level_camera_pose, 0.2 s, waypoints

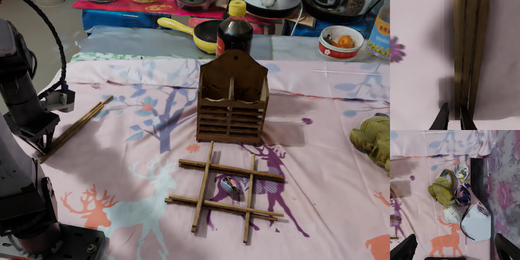R 447 257 439, 8 90 43, 98 0 -18, 93. L -329 541 512, 0 100 -1, 89 0 -46, 17. Camera 554, 0 69 72, 100 0 0
R612564360508590543598500482093 L418635378500600499589500454017

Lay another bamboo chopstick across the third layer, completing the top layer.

L418635380500600501589500454017
